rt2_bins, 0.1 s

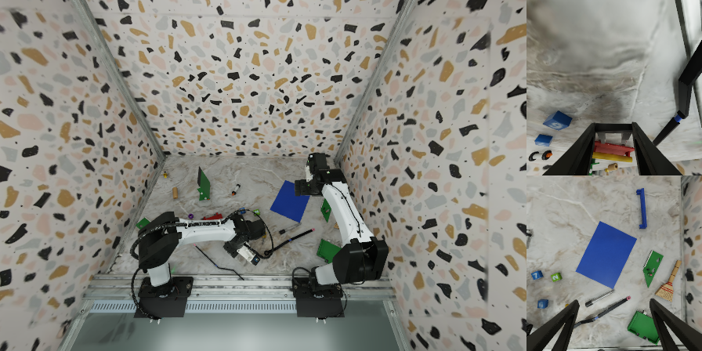R 336 -272 216, 44 0 -90, 1 -100 1, 93. L 148 39 38, 10 15 -98, -79 61 1, 47. Camera -133 -52 872, 64 -3 -76, 0 -100 4

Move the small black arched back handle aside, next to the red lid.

0 128 128 128 128 128 128 0 133 136 130 128 128 129 246
